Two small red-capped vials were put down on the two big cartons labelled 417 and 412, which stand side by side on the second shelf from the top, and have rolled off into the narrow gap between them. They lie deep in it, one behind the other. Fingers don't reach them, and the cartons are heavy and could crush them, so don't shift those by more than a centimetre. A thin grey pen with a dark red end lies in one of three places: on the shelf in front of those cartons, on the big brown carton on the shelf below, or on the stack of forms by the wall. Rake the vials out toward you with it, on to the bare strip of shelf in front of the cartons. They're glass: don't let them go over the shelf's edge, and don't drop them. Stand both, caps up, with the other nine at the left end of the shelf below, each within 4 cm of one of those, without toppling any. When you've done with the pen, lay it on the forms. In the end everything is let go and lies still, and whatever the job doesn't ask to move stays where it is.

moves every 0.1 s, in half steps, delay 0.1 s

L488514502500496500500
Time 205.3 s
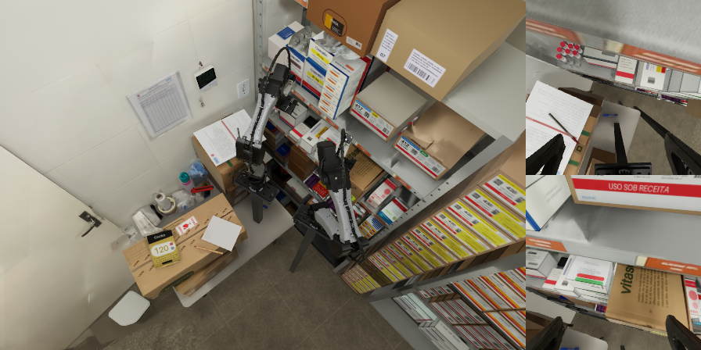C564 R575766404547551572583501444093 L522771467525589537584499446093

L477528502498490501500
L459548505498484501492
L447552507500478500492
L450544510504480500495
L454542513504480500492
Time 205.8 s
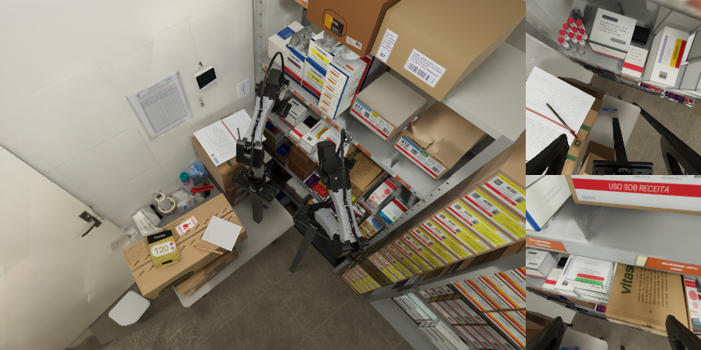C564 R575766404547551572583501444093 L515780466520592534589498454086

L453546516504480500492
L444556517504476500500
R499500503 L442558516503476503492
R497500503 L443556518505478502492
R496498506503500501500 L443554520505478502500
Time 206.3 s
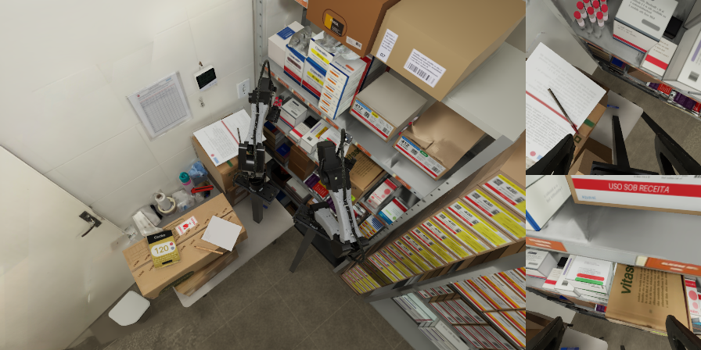C564 R575766404547552572583501444093 L505793467514593534595498468074

R491494514506498504495 L443556520505478502493
R485490523512500508495 L443556518506478504493
R478486532515498511500 L443556518506478504500
R469480542522498517492 L441556518506478504492
R465476548527498520492 L440554521506478504492
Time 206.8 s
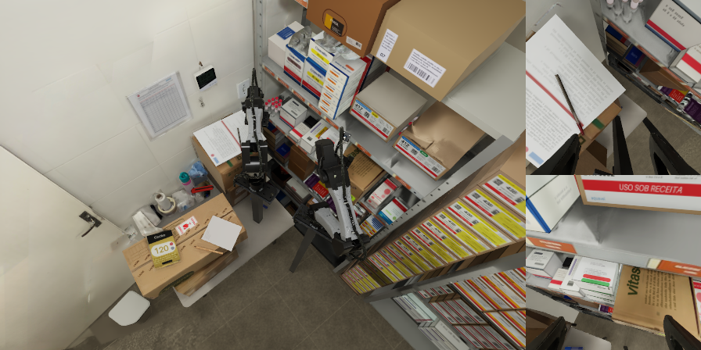C564 R572765408544551574584505446085 L492809469506594533599498486062

R460472552531498525500 L440558521504478505500
R458468548533498526493 L440562521502478506493
R459466544533498526493 L439566519502476506493
R457466540534498528500 L437566520502476506500
R458462535537500529493 L435564521502476506493
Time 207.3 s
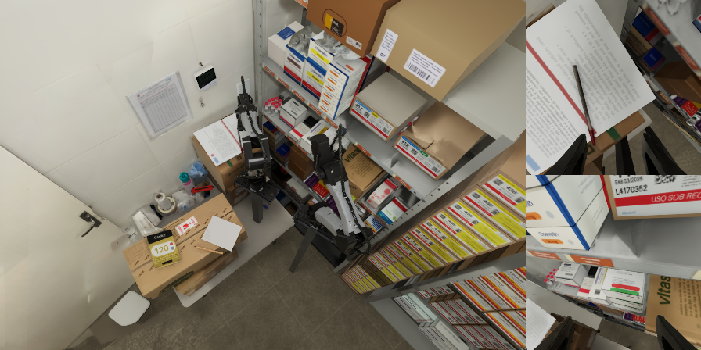C564 R564761416534544583585524452075 L481822470499595532600500502052

R456460532537500529493 L435564521502474506493
R465462526533502526500 L445554519502478506500
R466456524537502529493 L453544516504480505500
R462452523542502531493 L457538516503482503500
R455446524546500536491 L468526512503486503500
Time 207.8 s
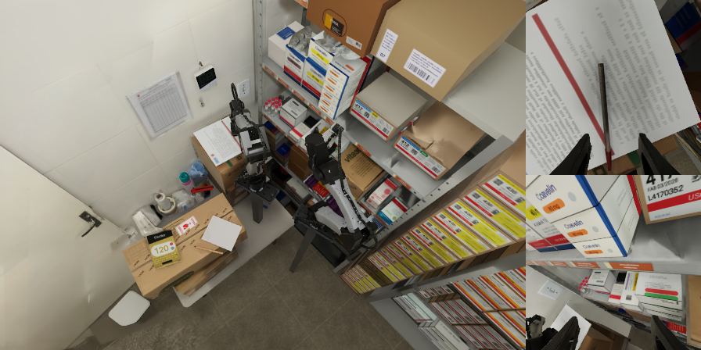C564 R556757420525534591582543461064 L471833472493595530599503513046

R456440519549502539494 L479514508503492501500
R460432518550502541491 L491504504
R461430515551502543494 L494502500
R465432515551502543492 L497504497
R469436514545502540494 L496504495
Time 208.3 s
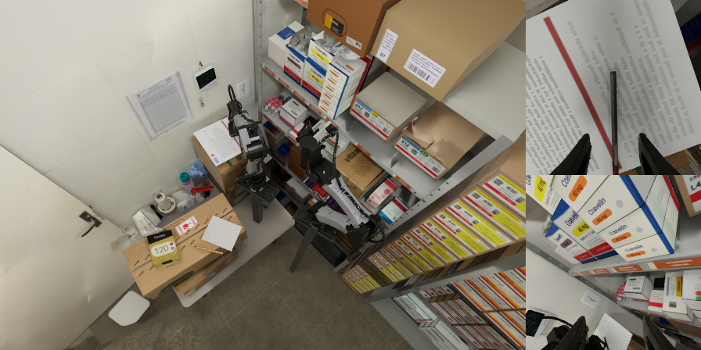C564 R545749425515513598571568481050 L469835474491594532599503517046

R476446511539502534500 L498504494
R480450510533502530495 L499502496
R483460506529502525500
R487464505526502522500
R489470504522500517500
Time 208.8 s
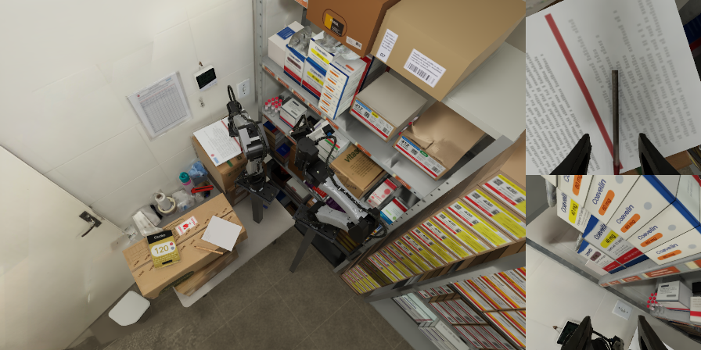C564 R540744427514498599560579493043 L468835474491594532598503518046

R493474503517500515500
R492476501516500513500
R490480502515500511500
R488482502515500511500
R492486501511500506500
